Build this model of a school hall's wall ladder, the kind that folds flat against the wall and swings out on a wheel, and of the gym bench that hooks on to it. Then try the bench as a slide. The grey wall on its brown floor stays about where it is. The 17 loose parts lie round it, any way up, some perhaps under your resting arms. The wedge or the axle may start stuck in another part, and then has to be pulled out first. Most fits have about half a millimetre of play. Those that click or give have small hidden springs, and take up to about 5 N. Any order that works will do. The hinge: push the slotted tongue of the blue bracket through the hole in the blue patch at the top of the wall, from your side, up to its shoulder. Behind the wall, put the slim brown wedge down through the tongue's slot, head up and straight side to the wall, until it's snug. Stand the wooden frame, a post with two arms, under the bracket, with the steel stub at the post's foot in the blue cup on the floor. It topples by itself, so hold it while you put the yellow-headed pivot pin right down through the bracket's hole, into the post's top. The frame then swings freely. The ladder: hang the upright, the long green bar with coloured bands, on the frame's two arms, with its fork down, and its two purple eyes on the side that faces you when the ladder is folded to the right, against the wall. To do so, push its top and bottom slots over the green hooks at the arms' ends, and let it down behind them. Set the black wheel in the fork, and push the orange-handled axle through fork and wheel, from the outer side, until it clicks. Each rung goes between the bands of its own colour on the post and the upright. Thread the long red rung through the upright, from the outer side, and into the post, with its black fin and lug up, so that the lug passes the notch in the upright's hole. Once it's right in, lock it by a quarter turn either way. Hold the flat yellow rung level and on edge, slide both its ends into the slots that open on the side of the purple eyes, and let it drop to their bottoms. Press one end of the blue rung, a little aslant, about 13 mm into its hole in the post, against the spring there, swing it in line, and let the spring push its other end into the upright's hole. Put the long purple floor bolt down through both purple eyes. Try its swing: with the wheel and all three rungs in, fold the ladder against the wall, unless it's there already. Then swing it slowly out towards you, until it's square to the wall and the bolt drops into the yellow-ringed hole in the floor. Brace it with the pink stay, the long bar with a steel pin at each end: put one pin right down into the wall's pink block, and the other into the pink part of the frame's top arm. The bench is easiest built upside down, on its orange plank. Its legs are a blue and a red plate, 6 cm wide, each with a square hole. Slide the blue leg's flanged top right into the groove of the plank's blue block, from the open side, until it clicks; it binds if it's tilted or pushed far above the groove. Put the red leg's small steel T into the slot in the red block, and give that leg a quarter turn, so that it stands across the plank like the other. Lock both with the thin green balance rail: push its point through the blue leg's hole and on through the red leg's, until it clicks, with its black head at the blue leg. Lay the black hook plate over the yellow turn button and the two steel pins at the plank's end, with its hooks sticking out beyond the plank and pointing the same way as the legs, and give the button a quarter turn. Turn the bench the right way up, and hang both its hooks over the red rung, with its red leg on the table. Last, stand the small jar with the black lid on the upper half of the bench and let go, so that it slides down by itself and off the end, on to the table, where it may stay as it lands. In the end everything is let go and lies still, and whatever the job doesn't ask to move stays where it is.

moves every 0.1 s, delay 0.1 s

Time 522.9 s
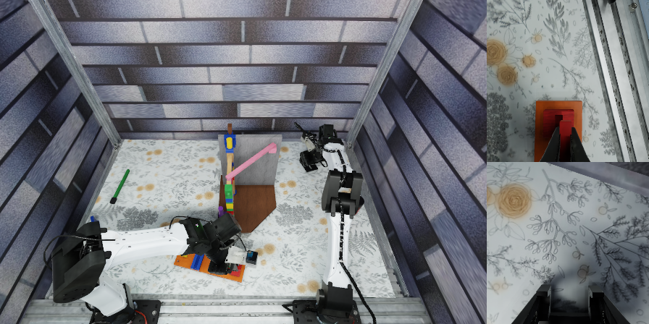C550 R579719432483587546594500534058 L501707308545588487477497403010

R501499502 L511496505502501496490
R501499502 L510495505502501496490
R501499502 L510495505502501496490
R501499502 L509495505502501496490
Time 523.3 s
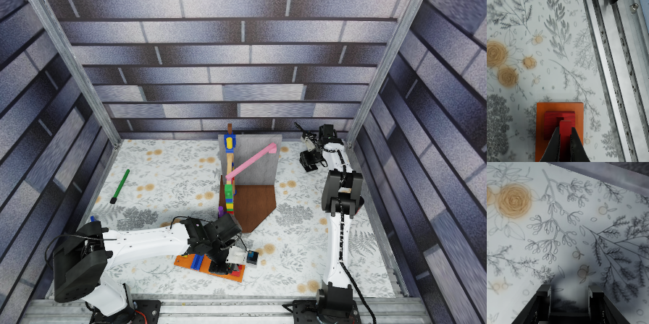C550 R579719432483587546594500534058 L501707308545588487477498403010

R501499502 L509495505502501497490
R500498502 L509495504502501497490
R500499502 L509495504502500497490
R501499502 L509495504502500497490
R501499502 L509495504502500497490
R501499502 L509495504501500497490
R500499502 L509495504501500497490
R501498502 L508495504501500497490
R500498502 L508494504501500497490
R500499502 L508494504501500497490
R501499502 L508494504501500497490
R501499502 L508494504501500497490
R501498502 L508494504501500497490
R500498502 L508494504501500497490
R500498502 L507495503501500497490
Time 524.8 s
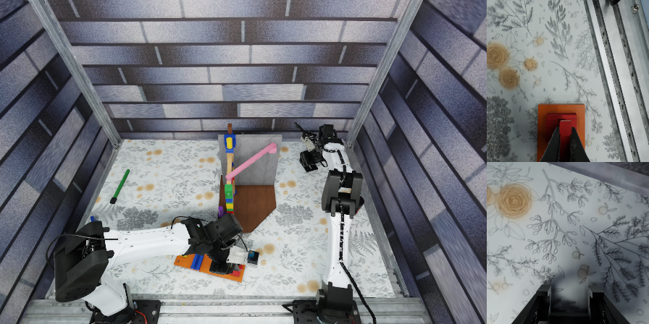C550 R579719432483587546594500534058 L502707308546588488476499403010

R501499502 L504496502
R501499502 L502498501
R500499502 L501498501
R500499502 L501498501
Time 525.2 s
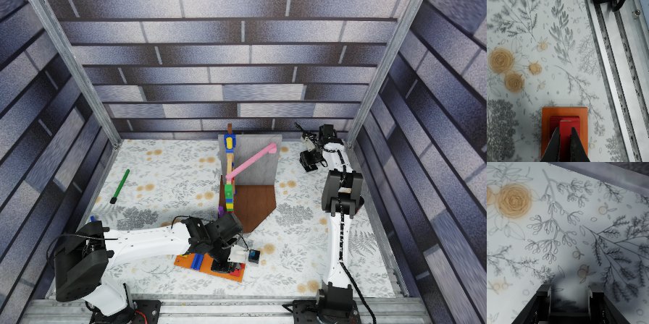C550 R579719432483587546594500534058 L503706309547587488476500403010

R500498502 L501498500
R501499502 L501498500
R501499502 L501498501
R501499502 L501498501
R500499502 L501498501
R500499502 L501498501
R501498502 L501498501
R501499502 L501498500
R500498502 L501498500
R500499502 L501498500
R500499502 L501498500
R501499502 L501498500
R501499502 L501498500
R501499502
R500499502
R500499502
R500498502
R500499502
R501499502
R501498502 L501502501501501499490
R501498502 L501505502501501498490
R500499502 L500506501
R500499502 L498508499
R500499502 L495511498
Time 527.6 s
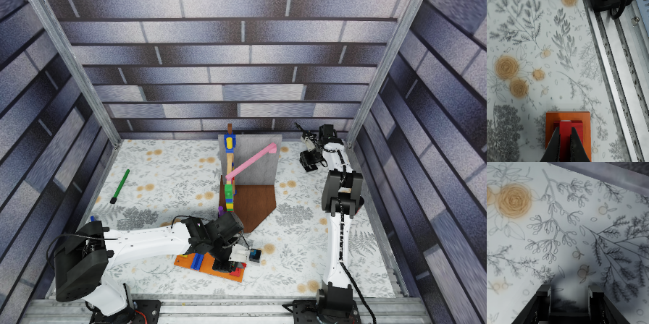C550 R579719432483587546594501534058 L505705309550586489475502403010

R500499502 L492512497498500503490
R501498502 L492512497498500503490
R501499502 L492512497498500503490
R501499502 L491512497498500503490
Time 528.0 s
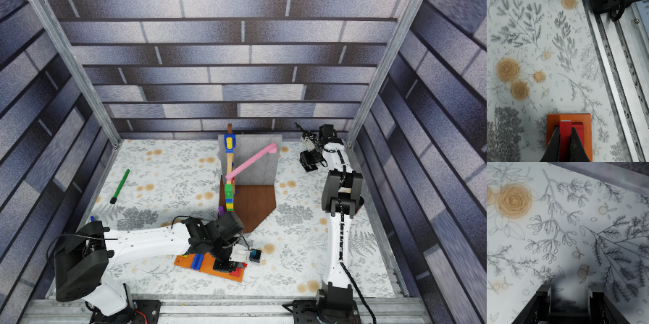C550 R579719432483587546594501534058 L505705309551585489475502403010

R500499502 L492512498499500503490
R500499502 L491512498499499504490
R500499502 L492512498499499503490
R501499502 L492512498499499503490
R501498502 L492512498499499503490
R501499502 L492511498499499504490
R500499502 L492511498499499504490
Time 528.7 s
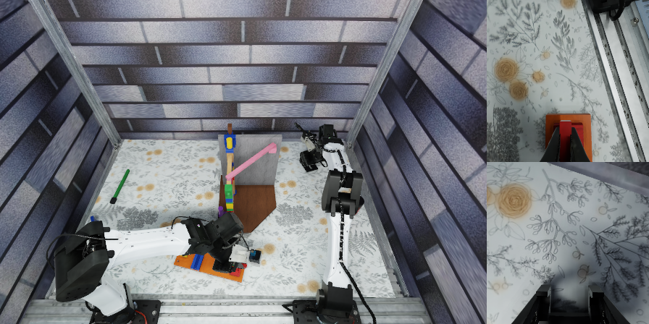C550 R579719432483587546594501534058 L505706309551585489474502403010

R500499502 L493509499499499503490
R500498502 L493509499499499503490
R501499502 L493509499499499503490
R501499502 L493508499499499503490
R501499502 L494508500499499503490
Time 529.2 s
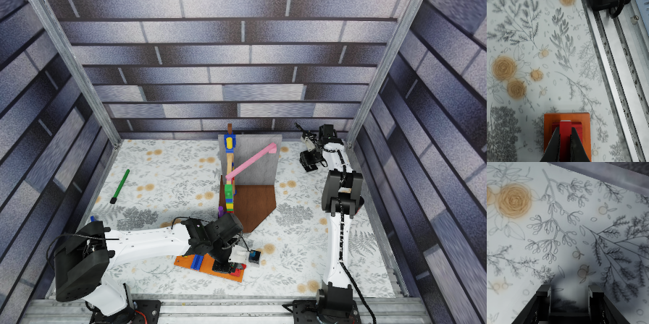C550 R579719432483587546594501534058 L505706309550586488474502403010

R500499502 L494508499499499503490
R500499502 L494508499499499503490
R500498502 L494508499499499503490
R501499502 L494508499499499503490
R501499502 L494508499499499503490
R501499502 L494507500499499503490
R500499502 L496506500
R500498502 L497503501
R500499502 L497503501
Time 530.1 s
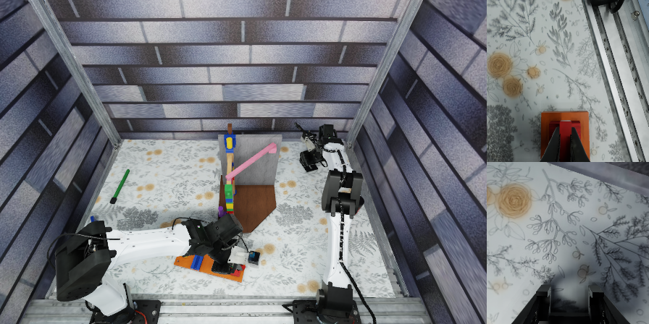C550 R579719432483587546594500534058 L504707308549586488474501403010

R500499502 L497502501
R501499502 L497502501
R501499502 L497502501
R501499502 L496503502
R500499502 L495503502
R500499502 L495503502
R500499502 L496502501
R501499502 L497501501
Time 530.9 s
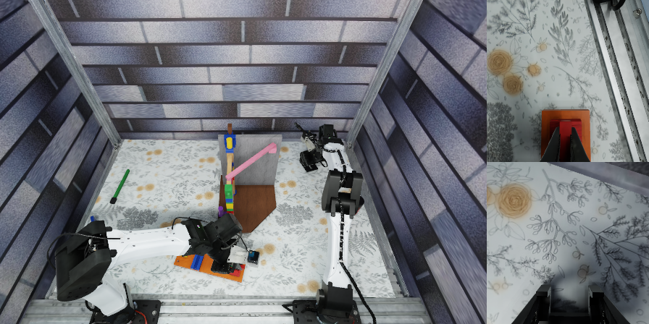C550 R579719432483587546594500534058 L503708309549586488475501403010

R501499502 L497501500
R501499502 L497501500
R500499502 L497501500
R500499502 L497501500
R500499502 L497501500
R501499502 L497501500
R501499502
R501498502
R500499502
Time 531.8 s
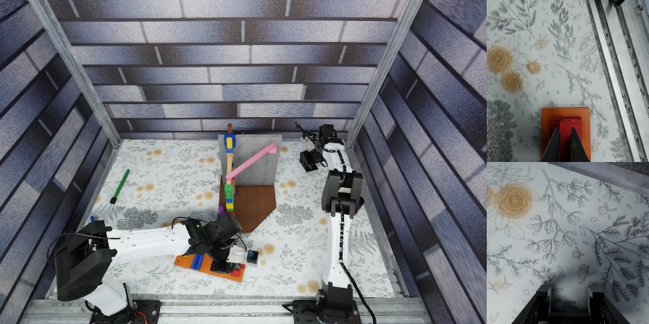C550 R579719432483587546594500534058 L502708309548587488475500403010

R500499502
R500499502
R500499502
R501499502
R501499502
R501499502
R500499502
R500498502
R500499502
R501499502
R501499502
R501498502
R500498502
R500499502
R500499502
R501499502 L501499500
R501499502 L502499500500499499490
R501499502 L502499500
R501499502 L502499500
R500499502 L502498500
R500499502 L503498501
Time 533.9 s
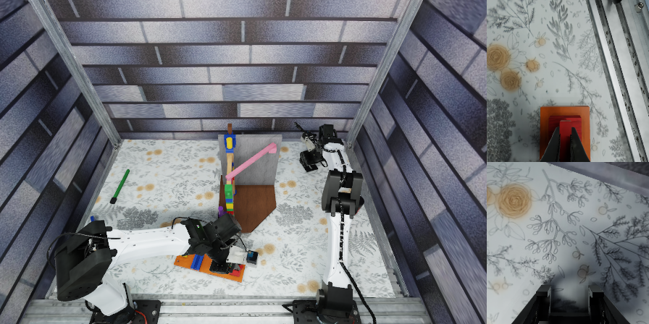C550 R579718432483587547594500534058 L502709309548587488475500403010

L503498501
L503498501
L503498501
L503498501
L502498500
L502498500
L501499500
hold
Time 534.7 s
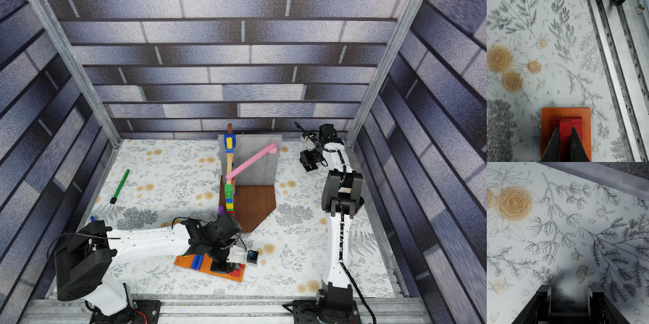C550 R579718433483587547594500534058 L503708309549587488476500403010

hold
L501499499
L502499499
L503500498
L504500498500500501490
L503500499
L503499500
L503499499
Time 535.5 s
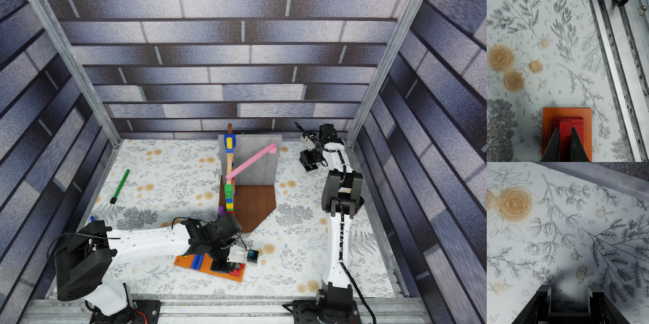C550 R579718433483587547594500534058 L503709310549587489477500403010

L503499499
L503499499
L503499499
L503499499
L503499499
L503500499
L501502499
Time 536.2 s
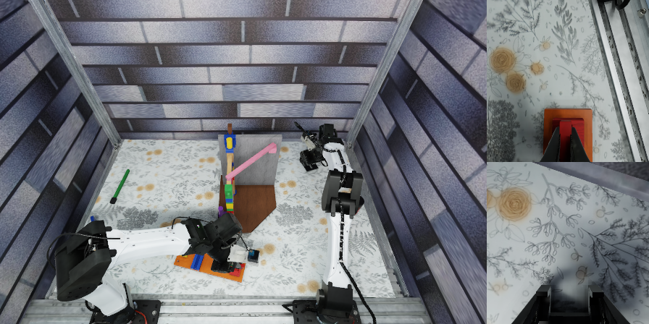C550 R579718433483587547594500534058 L504707310549586489477501403010

L499504499
L499504499
L499504499
L499504499
L499504499
L499504499
L499504499
L499504499
L499504499
L499503499
L499502500
